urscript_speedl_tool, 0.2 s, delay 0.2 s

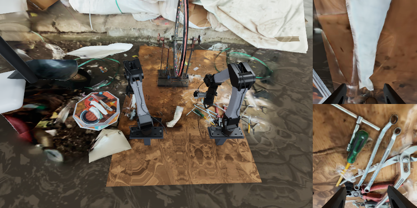R 383 951 758, 0 100 -3, 34 3 94, 63. L -186 995 878, -2 100 -1, 100 2 -4, 58. Camera 1057, 0 78 62, 100 0 0

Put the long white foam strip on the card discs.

speedl(in_tool([-0.042, 0.062, -0.010, -0.01, 0.01, 0.34]), a=5) # right
rq_move(80) # right
speedl(in_tool([-0.004, -0.007, 0.001, 0.00, 0.00, 0.00]), a=5) # left
rq_move(92) # left
